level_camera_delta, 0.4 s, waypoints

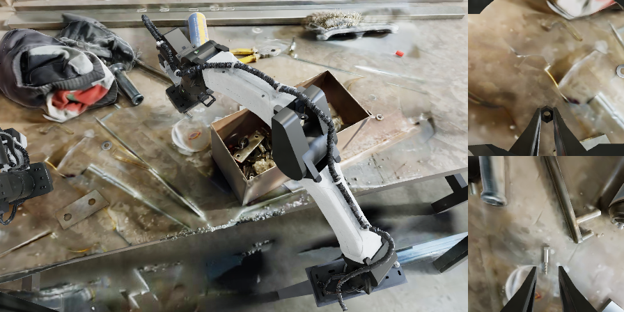R -105 652 493, -25 92 31, 76 -1 64, 31. L -425 661 268, -16 87 47, 94 0 33, 19. Camera 700, 3 89 46, 100 -4 0

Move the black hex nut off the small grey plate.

R500500500500500500501 L502520495498500499496
